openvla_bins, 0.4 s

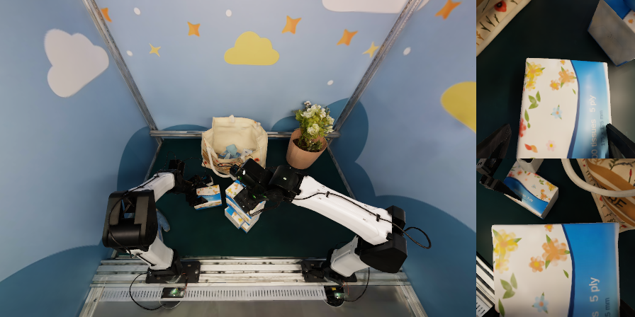R 31 141 610, -31 32 90, 70 -56 44, 80. L -169 172 796, 58 38 72, 26 75 -60, 94. Camera 798, 1 -63 -77

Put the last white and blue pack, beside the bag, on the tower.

128 128 128 128 128 128 188 127 125 126 129 127 127 255
